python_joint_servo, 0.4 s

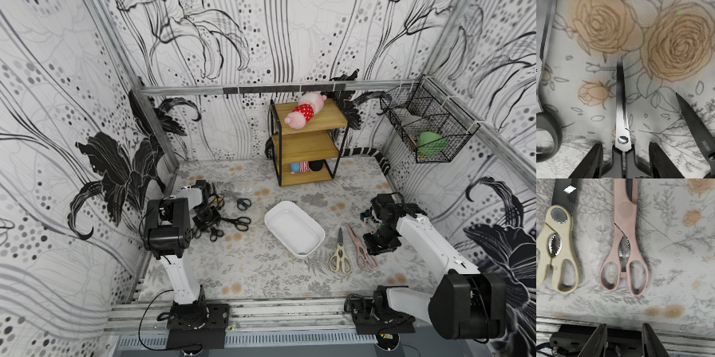R joints 0 70 49 -71 2 -11, 168 -312 105, -4 -4 -100, 19 -98 3, 33. L joints 2 112 69 -48 4 -33, 332 312 15, -1 -5 -100, 57 -82 4, 38. Camera -128 55 874, 65 0 -76, -2 -100 -3
right.servo_j([-0.005, 1.220, 0.850, -1.245, 0.034, -0.189])
right.gripper.move(0.033)
left.servo_j([0.041, 1.956, 1.201, -0.841, 0.073, -0.568])
left.gripper.move(0.038)

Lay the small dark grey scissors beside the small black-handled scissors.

left.servo_j([0.051, 1.835, 1.435, -1.182, 0.075, -0.556])
